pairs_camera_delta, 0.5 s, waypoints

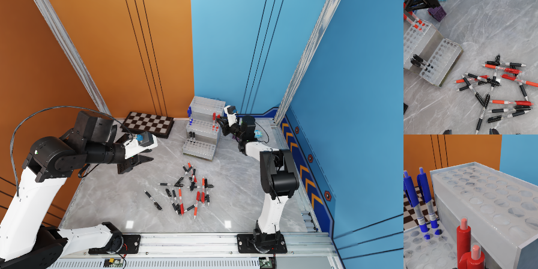R 93 -80 921, -65 -51 56, 76 -48 44, 17. L -170 66 565, 63 14 77, 26 89 -37, 28. Camera 878, 0 -65 -76

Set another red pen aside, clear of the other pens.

R: position x=+5 y=+3 z=-4 rotation rx=+0.0 ry=-0.2 rz=+0.0 grip=+4 | L: position x=+0 y=+0 z=+0 grip=+1
